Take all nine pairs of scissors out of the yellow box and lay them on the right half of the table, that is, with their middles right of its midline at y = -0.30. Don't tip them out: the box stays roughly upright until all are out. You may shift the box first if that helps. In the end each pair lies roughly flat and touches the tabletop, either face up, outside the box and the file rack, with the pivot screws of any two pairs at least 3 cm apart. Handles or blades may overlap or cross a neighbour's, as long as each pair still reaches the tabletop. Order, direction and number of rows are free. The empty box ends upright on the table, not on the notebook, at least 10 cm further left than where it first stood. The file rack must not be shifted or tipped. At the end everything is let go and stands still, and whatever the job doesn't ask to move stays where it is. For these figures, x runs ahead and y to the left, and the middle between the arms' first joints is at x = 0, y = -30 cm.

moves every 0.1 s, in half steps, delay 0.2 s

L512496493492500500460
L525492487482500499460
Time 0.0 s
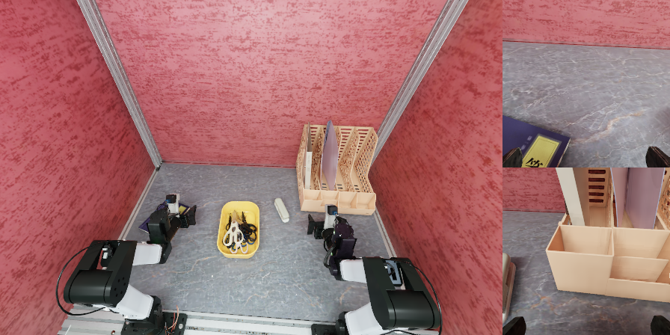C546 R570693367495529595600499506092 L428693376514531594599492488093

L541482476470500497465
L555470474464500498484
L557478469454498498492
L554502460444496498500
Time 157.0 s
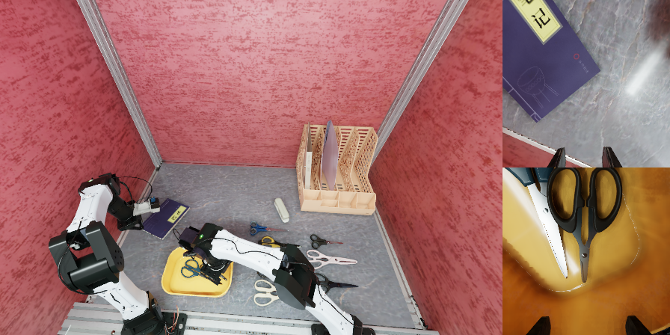C546 R474700312507600501550496586055 L393686348516599506545498411029

R463474518511504522500
R463474518511502520500
R469474515509502518500
R474474511509502516500
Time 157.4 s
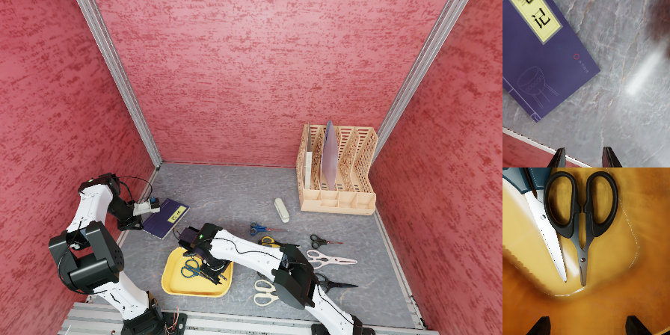C546 R473700313505600503552495586055 L393686348516599506545498411029

R482480507507500512500
R490482504504500508500
R498482500
R500484498
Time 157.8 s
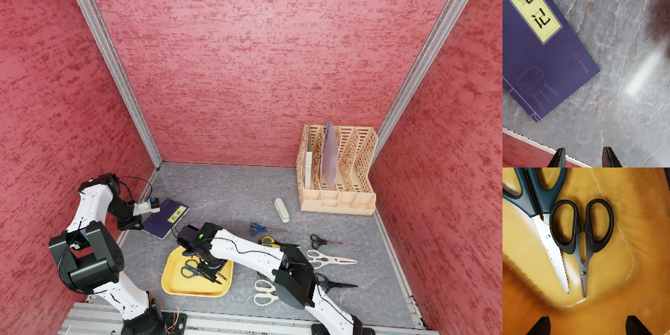C546 R470699314501600505552495585055 L393686348516599506545498411029

R502488498
R502498498
R504504496
R504504498
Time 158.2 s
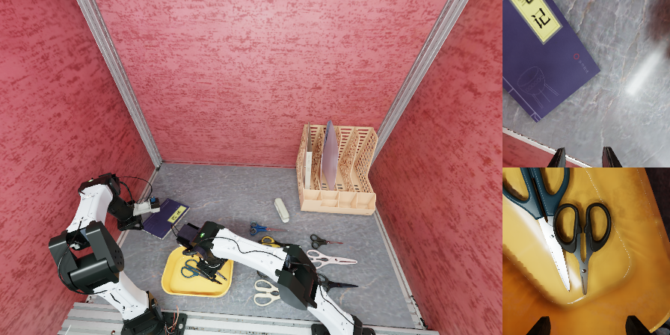C546 R470697314498600506552496585055 L393686348516599506545498411029

R504504498
R504504498
R504504498
R502504498
R502504498
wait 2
R500518504490498508469
R498532508483498519469
R496544506485498519482
R482538511491498518500
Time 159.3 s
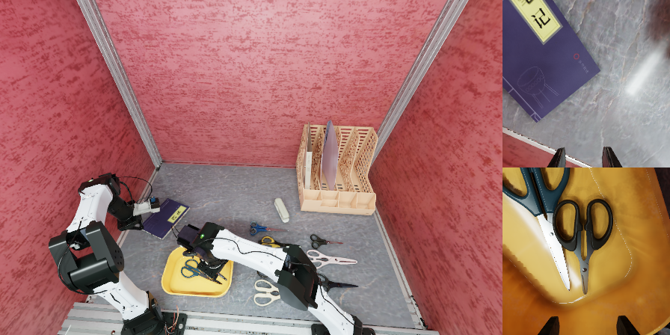C546 R472701313499600502552499585025 L393686348516599506545498411029

R470534507497496518500
R470536501499496514500
R476536501498496510500
R480530505498496508500
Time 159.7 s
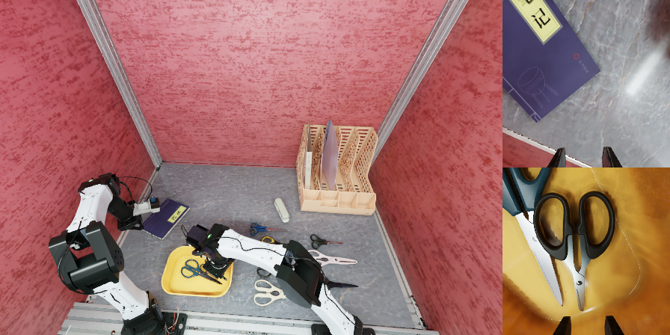C546 R472707314495600500554503584024 L393686348516599506545498411029

R480524505498496508500
R486524505496496504500
R490522502496496502500
R492522500496496502500
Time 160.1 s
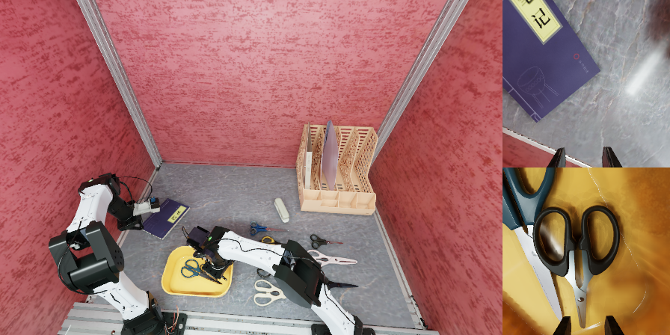C546 R470709315492600501553503585024 L393686348516599506545498411029

R494522500496496502500
R494522500494496500500
R496520500494496500500
R496518500494496500500
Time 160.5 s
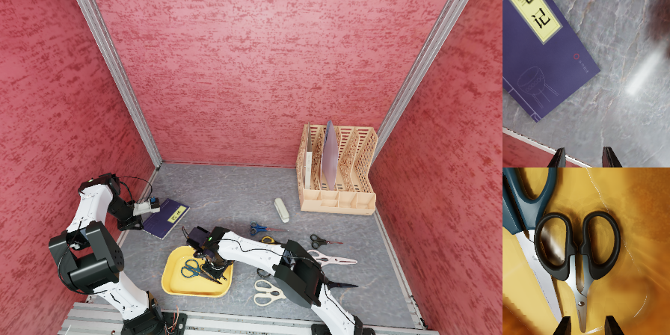C546 R470709315491600501553503585024 L393686348516599506545498411029

R496518500
R496516500
R496510500
R496502502
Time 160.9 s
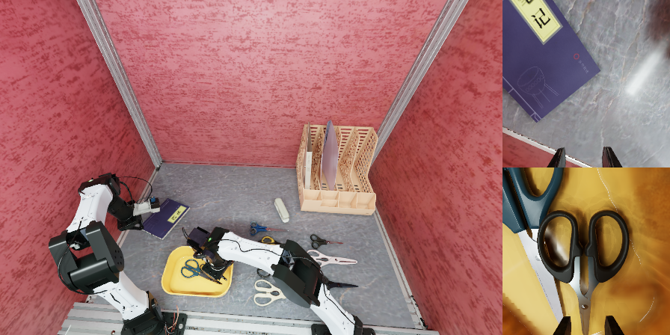C546 R470711314492600499551505586024 L393686348516599506545498411029

R494494504
R496494504
R498496502
R502500502
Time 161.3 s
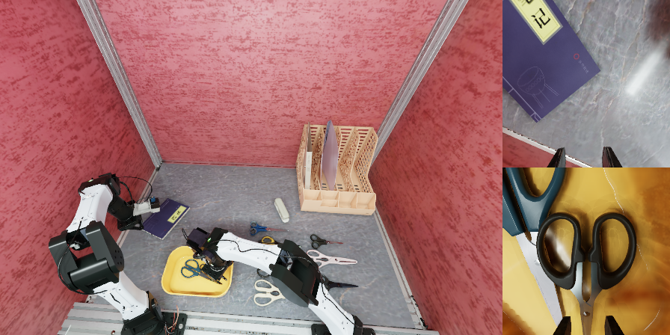C546 R469711315491600499551506586024 L393686348516599506545498411029

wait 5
R502504494
R500508490
R500512492
R500516494
R500520496
R502524494
R502524494
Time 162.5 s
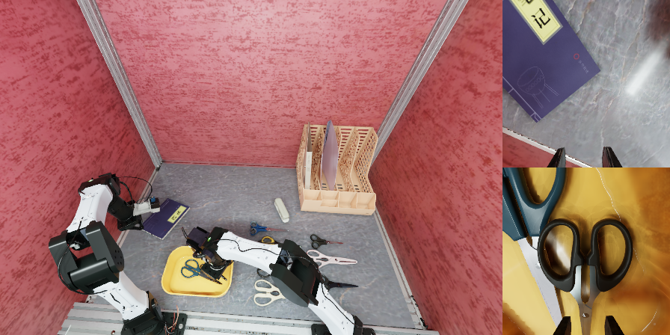C546 R468712315490600499551506586024 L393686348516599506545498411029

R504526494
R502524494
R504524494
R504518494
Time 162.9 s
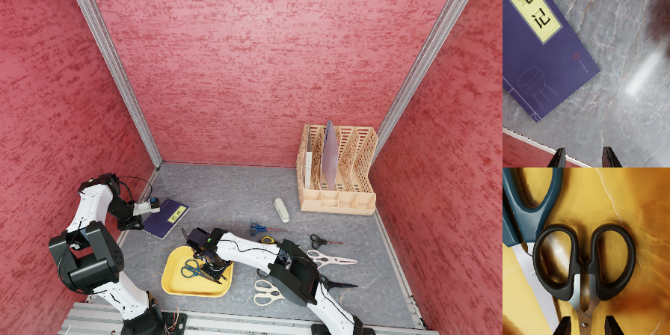C546 R468714315490600499551506586024 L393686348516599506545498411029

R504516492
R504514492
R504514492
R504514492
R504514492
R504514492
R504514494
R504514494500502498476
R504514494500502498476
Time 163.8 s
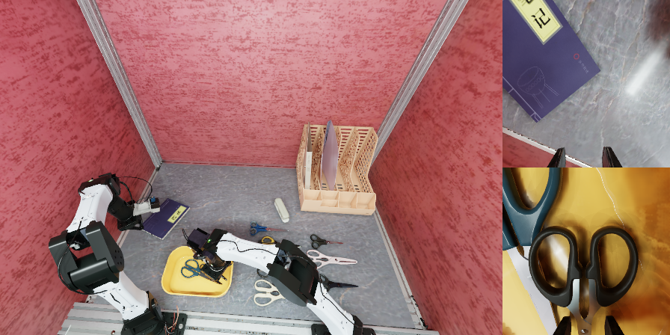C546 R468714315490600499551506586024 L393686348516599506545498411029

R504514490498500498488
R504514490498500498488
R504514490498500498488
R504514490
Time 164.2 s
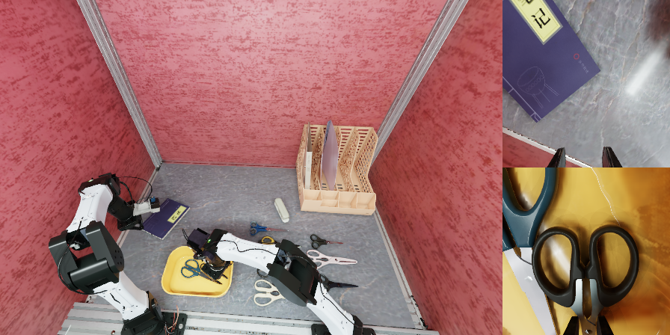C546 R468714316490600500551505586013 L393686348516599506545498411029

R504510490
R502506490
R502498490
R502490492
R500476490
R498462490
R493430488
R493406486
R501390478
R511386471
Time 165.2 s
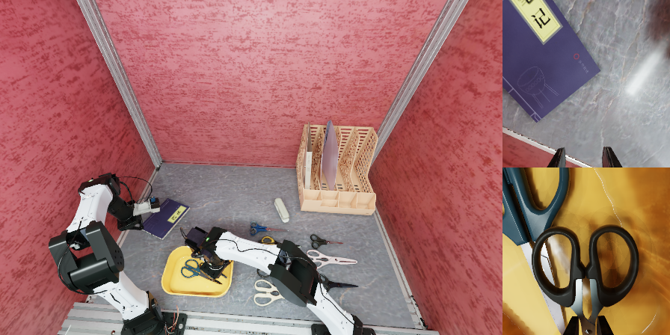C546 R467708315490600500550505586013 L393686348516599506545498411029

R519416473498502496490
R521442479
R519462485
R512462491
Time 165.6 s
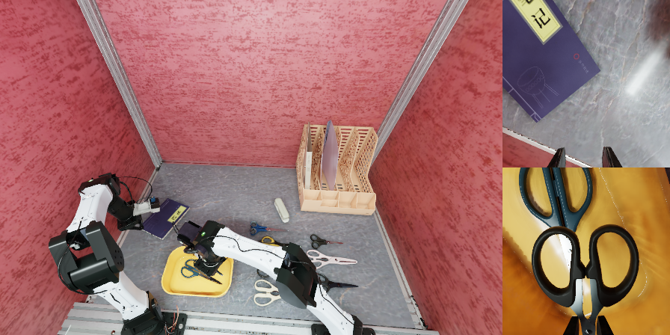C546 R466698313492600499550505586013 L393686348516599506545498411029

R508462494
R506462494
R504462496
R500468498
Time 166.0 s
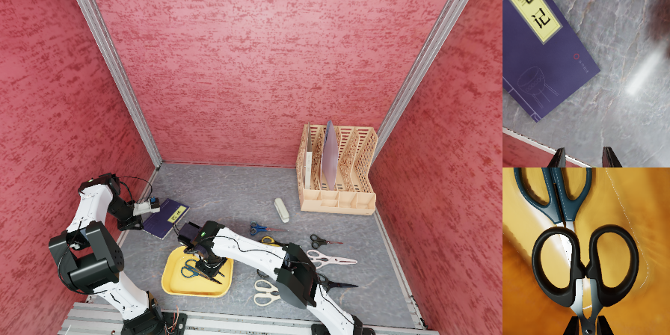C546 R468698312493600498551505586013 L393686348516599506545498411029

R500482498
hold
R498504502
R498504502
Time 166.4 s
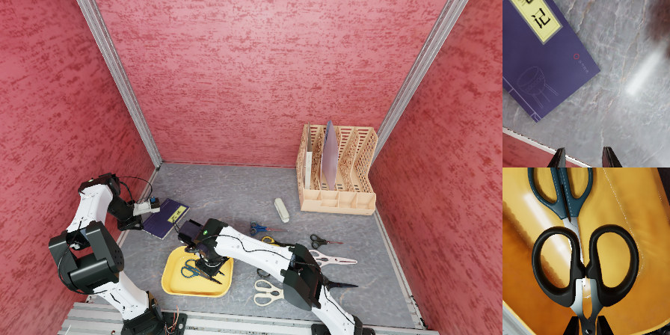C546 R468693312490600500551505586013 L393686348516599506545498411029

R498504502
R498504502
R498504502
R498504502
R498504502
R498504500
R500504500
R500506500
R502506500
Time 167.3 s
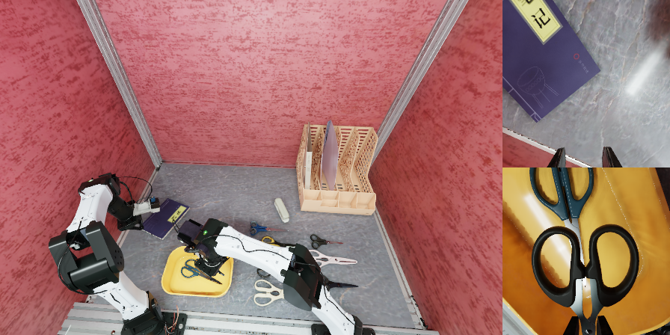C546 R468693312490599500551505586013 L393686348516599506545498411029

R500506500
R500508500
R500506500
R500506500
R529498511500498498490
R555490522500494496490
R596482536500490496490
R620458553502486502490
R631452560506482508490
